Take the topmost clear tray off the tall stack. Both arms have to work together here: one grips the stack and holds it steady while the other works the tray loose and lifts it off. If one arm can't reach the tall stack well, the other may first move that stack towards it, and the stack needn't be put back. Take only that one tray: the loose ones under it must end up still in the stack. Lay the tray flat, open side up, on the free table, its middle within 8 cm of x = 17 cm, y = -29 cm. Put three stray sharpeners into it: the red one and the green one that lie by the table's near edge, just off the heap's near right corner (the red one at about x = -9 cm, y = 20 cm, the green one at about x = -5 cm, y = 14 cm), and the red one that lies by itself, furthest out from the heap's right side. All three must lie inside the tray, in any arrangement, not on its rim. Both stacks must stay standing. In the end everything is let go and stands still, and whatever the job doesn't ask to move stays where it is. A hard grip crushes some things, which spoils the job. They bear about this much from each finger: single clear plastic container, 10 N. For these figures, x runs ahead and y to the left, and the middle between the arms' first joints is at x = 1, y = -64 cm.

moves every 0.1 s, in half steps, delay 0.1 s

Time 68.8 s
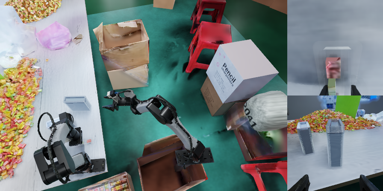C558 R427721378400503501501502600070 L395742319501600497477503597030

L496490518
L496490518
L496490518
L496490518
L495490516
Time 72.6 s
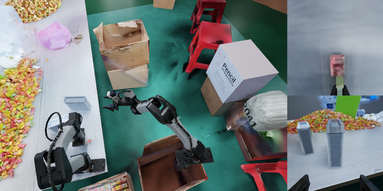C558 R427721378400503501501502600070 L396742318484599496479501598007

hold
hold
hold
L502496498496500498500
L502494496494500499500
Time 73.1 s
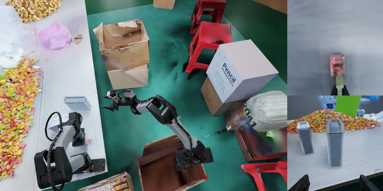C558 R427721378400503501501502600070 L396742318484599495479502598007

L505492490486500497500
L507492483480500496500
L508492479471500493500
L510492473465500493500
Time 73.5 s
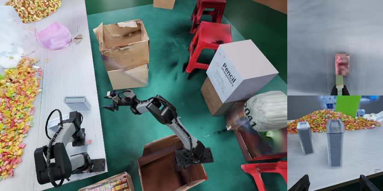C558 R427721378400503501501502600070 L397742316486598484479512597007

L510492473461500491500
L508494473459500492500
L504494480459498492500
L505494486459500492500
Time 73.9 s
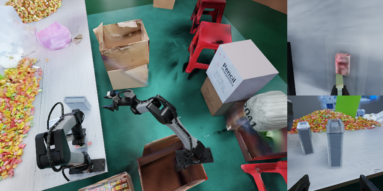C558 R427721378400503501501502600070 L398742313491593464480534592007

L503494490461500493500
L503494492463500493500
L503494492467500493500
L503496492471498495500
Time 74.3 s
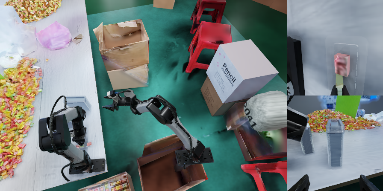C558 R427721378400503501501502600070 L398742313494585447482551584007

L503496492478500496500
L503496490484500497500
L503496490490500497500
L503496492492498499500
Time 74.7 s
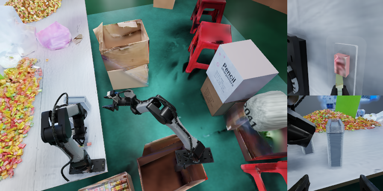C558 R427721378400503501501502600070 L398742313495580441483558580007

L503496492494498499500
L503496494
L503496494
L503496494
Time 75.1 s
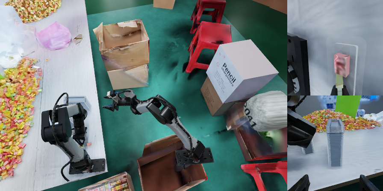C558 R427721378400503501501502600070 L398742313495579439483559579007

L504496496
L502498496
L502498498
hold
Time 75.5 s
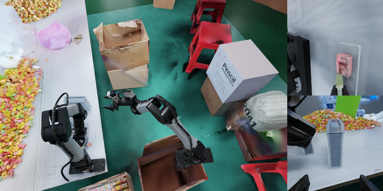C558 R427721378400503501501502600070 L398742312496579438483560578007

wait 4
L502502502
L500504502
L500506502
L500506502
L500506502
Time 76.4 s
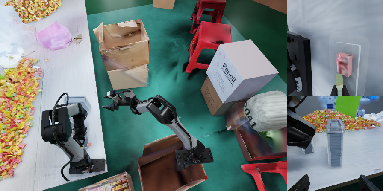C558 R427721378400503501501502600070 L398742312496578438483561577007

L500506502
L498506502
L500506502
L500506502
L500504502
L500504502
L500504502502500500508
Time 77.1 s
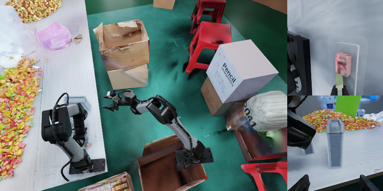C558 R427721378400503501501502600070 L398742312496578438483560578007

L500504500500500500508
L500502498500500500506
hold
hold
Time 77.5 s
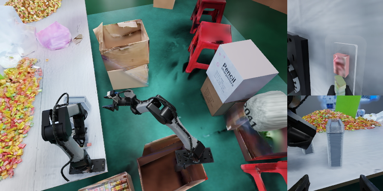C558 R427721378400503501501502600070 L398742312496579438483560578015

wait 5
L500498502
L500496504
L501492506502502500500
L499488510504502502500
L499478514510502501500
L500470518516500503500
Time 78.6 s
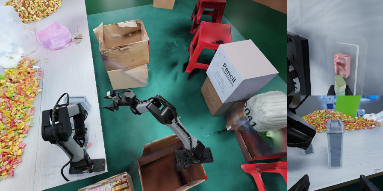C558 R427721378400503501501502600070 L398742312496579439483560578015

L500452522529500505500
L502438518537500507500
L501418514549500510540
L503406508555500513540
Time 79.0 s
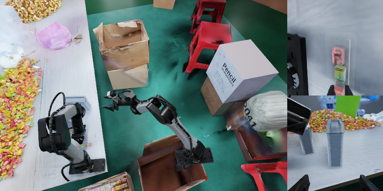C558 R427721378400503501501502600070 L397734317492590458480540589034

L502402504557500513525
L502404504555500511505
L502426504539500509500
L501442508529500507500
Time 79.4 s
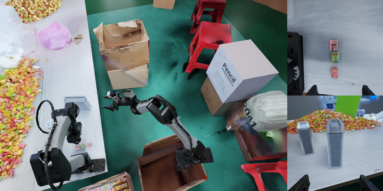C558 R427721378400503501501502600070 L398720317486598489478508597058

L499464512516502505500
L499478510510502503500
L497484512508502501500
L497486514508502501500
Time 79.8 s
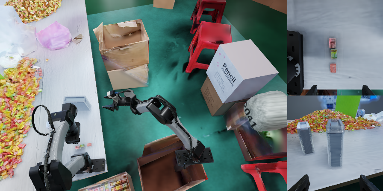C558 R427721378400503501501502600070 L398717317485599492478505597058

L497486514508502503500
L497486514508502503500
L497488512508500501500
L497492508
L497496506
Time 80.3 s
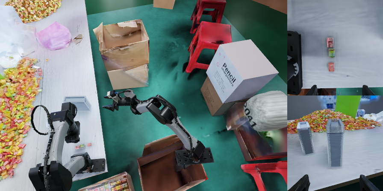C558 R427721378400503501501502600070 L398715318484599495479502598058

L498498504
hold
hold
hold
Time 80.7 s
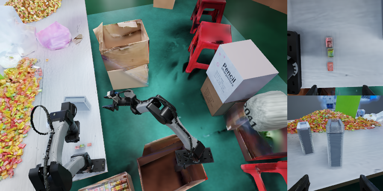C558 R427721378400503501501502600070 L398715319484599495479501598058

hold
hold
hold
hold
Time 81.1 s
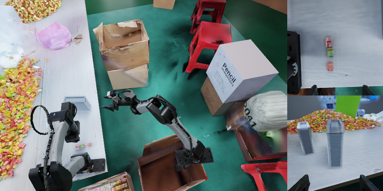C558 R427721378400503501501502600070 L398715319484599496479501598058

hold
hold
hold
hold
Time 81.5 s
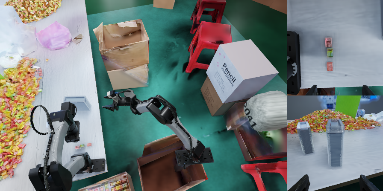C558 R427721378400503501501502600070 L398715319484599496478501598058

hold
hold
hold
hold
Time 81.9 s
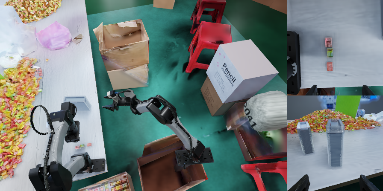C558 R427721378400503501501502600070 L398715319484599496478501598058

done
